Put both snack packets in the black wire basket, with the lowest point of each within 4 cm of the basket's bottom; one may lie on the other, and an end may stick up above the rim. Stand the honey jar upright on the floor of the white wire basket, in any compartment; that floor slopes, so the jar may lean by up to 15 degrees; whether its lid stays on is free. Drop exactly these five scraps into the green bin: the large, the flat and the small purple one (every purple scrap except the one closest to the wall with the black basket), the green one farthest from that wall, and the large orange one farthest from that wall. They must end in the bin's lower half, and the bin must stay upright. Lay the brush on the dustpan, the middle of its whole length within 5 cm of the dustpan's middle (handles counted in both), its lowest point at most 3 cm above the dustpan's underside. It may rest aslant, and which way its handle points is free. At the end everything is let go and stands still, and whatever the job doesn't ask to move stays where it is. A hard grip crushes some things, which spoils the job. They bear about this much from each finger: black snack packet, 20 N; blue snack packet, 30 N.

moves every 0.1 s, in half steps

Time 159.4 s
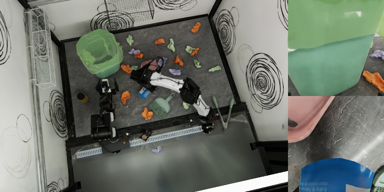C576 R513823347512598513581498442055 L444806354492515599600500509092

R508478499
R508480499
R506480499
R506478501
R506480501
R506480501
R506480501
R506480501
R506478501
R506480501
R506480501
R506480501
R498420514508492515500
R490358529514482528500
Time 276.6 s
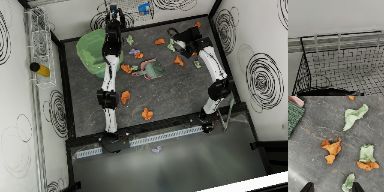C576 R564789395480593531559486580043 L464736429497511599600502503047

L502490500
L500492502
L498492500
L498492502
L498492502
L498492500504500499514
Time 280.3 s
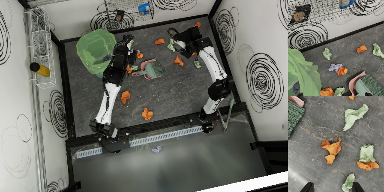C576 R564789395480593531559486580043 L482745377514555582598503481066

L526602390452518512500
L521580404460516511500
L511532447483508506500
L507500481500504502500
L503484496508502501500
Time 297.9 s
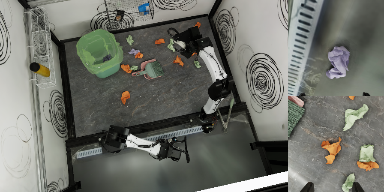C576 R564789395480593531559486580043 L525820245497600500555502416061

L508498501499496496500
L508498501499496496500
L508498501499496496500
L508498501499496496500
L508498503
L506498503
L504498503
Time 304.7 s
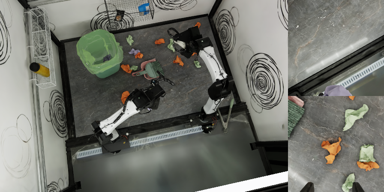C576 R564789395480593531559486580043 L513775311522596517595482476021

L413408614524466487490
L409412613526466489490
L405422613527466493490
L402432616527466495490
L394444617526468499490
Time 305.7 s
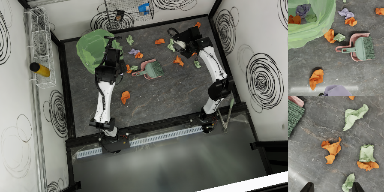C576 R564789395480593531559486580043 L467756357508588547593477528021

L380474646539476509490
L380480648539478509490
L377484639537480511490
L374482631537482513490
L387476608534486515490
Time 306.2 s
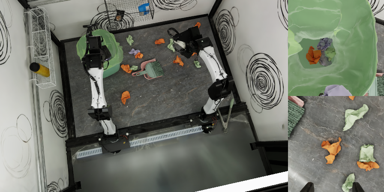C576 R564789395480593531559486580043 L442762379495584555587477543021

L399468592532488514490
L443472553523494511490
L475478521511498506490
L493478507509502505540
L495476507509502505540
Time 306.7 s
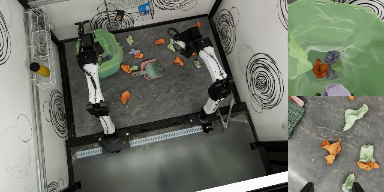C576 R564789395480593531559486580043 L433764384491583556585477548044

L496472512511502506540
L496472512511502506523
L494472513513502506518
L494470515513502506507
L494470515513502506500
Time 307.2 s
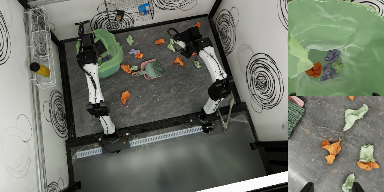C576 R564789395480593531559486580043 L433764384491583555585477548081

L494470515513502506500
L494470515515502506500
L496468518515502506500
L496470518515502506500
L494470517515502506500
L494470517515502506500
L494470517515502506500
L494470517515502506500
L494470517515502506500
L496470516513502506500
L497474510511502506500
L497478506508502503500
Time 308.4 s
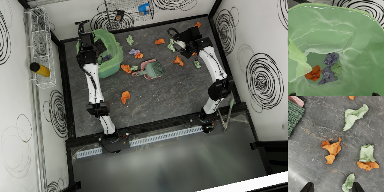C576 R564789395480593531559486580043 L433763385491581557585477546081

L496480503508500503500
L498480502506500503500
L500480502506500503500
L498482502506500503500
L498482502506500503500
L498484502506500503500
L498484502506500503500
L498484502506500503500
L498484502506500503500
L498484502
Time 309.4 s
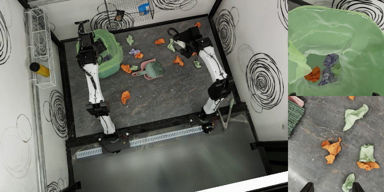C576 R564789395480593531559486580043 L433762386491581558586477546081

L496486499
L498486500
L498488498
L498488498
L498488498
L500488498
L501488496
L501488496
L498488498
L499488496
L499488496
L507474463503506506500
L512460427503512510500
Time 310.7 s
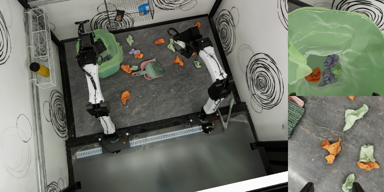C576 R564789395480593531559486580043 L433762384490581558587478545081

L519452387502516516500
L521440368504520519500
L521452372502520518500
L519470384496520516500
L519494404488518513500
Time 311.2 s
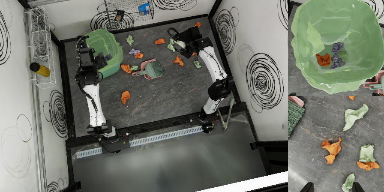C576 R564789395480593531559486580043 L437750360489576563593485535081

L517508417485514510500
L510514455487508504500
L506514485492504501500
L504514501494502499500
L504514501494502499500
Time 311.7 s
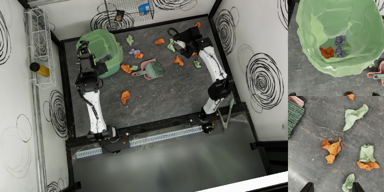C576 R564789395480593531559486580043 L438749354488578562594489531081

L504514501494502499500
L504514501494502499500
L504514501494502499500
L504514501494502499500
L504514501
L504514501
L504512503
L502510500
L500506500
L500504500
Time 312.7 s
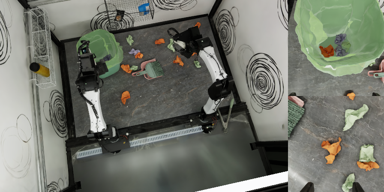C576 R564789395480593531559486580043 L438751354489579561594489531081

hold
hold
hold
hold
hold
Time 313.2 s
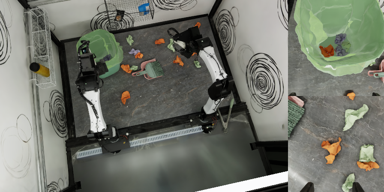C576 R564789395480593531559486580043 L438751354489579560595489531081

hold
hold
hold
hold
hold
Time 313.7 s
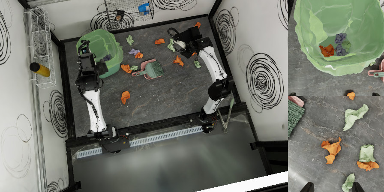C576 R564789395480593531559486580043 L438751354489579560595490531081

done
